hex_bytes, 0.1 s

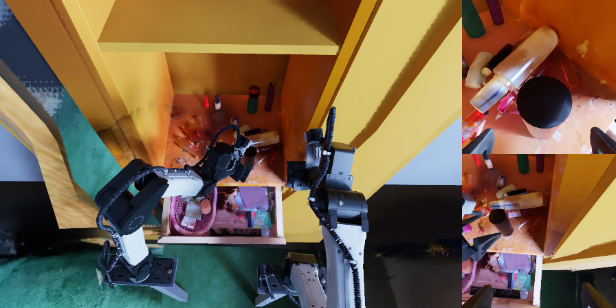R 203 619 361, -6 67 74, 100 0 7, 75. L 57 802 495, 58 51 64, 74 0 -67, 82. Camera 895, 1 84 54, 100 -2 0

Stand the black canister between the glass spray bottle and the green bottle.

8008008008008008003347DD80985A8008008001EF
